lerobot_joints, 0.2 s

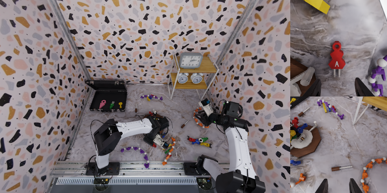R joints -20 59 58 -55 -37 -42, 263 -288 232, 63 42 -66, 57 -82 2, 29. L joints -62 107 78 -60 1 63, 156 3 62, -2 -2 -100, -82 57 0, 51. Camera -129 62 879, 64 -2 -77, 0 -100 2
{"right_j1.pos": -19.5, "right_j2.pos": 58.7, "right_j3.pos": 57.8, "right_j4.pos": -54.7, "right_j5.pos": -37.2, "right_j6.pos": -41.8, "right_grip.pos": 31, "left_j1.pos": -61.9, "left_j2.pos": 107.1, "left_j3.pos": 77.5, "left_j4.pos": -60.5, "left_j5.pos": 1.5, "left_j6.pos": 63.2, "left_grip.pos": 54}

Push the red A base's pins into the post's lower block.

{"right_j1.pos": -20.2, "right_j2.pos": 58.7, "right_j3.pos": 59.2, "right_j4.pos": -57.7, "right_j5.pos": -39.5, "right_j6.pos": -43.2, "right_grip.pos": 32, "left_j1.pos": -62.2, "left_j2.pos": 107.8, "left_j3.pos": 78.2, "left_j4.pos": -61.1, "left_j5.pos": -0.2, "left_j6.pos": 63.3, "left_grip.pos": 55}
